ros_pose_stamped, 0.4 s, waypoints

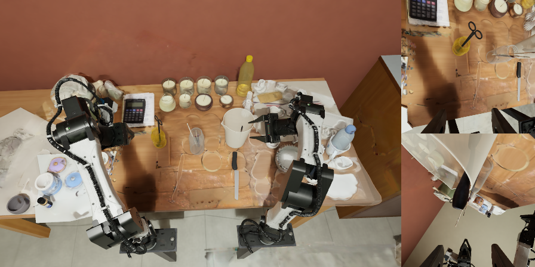R 326 -181 245, 28 79 -54, -85 -5 -52, 49. L 274 256 325, 48 -28 -83, -4 -95 30, 49. Camera -139 13 1000, 52 0 -85, -4 -100 -2
right_pose: {position: {x: 0.3260, y: -0.1806, z: 0.2448}, orientation: {x: -0.712, y: 0.513, z: 0.135, w: 0.461}}
right_gripper: {position: 0.0492}
left_pose: {position: {x: 0.2742, y: 0.2559, z: 0.3248}, orientation: {x: 0.956, y: 0.018, z: 0.248, w: 0.152}}
left_gripper: {position: 0.0487}

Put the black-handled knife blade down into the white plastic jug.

right_pose: {position: {x: 0.2880, y: -0.1596, z: 0.2197}, orientation: {x: -0.872, y: 0.385, z: 0.009, w: 0.304}}
right_gripper: {position: 0.0503}
left_pose: {position: {x: 0.2741, y: 0.2558, z: 0.3247}, orientation: {x: 0.956, y: 0.018, z: 0.248, w: 0.152}}
left_gripper: {position: 0.0498}
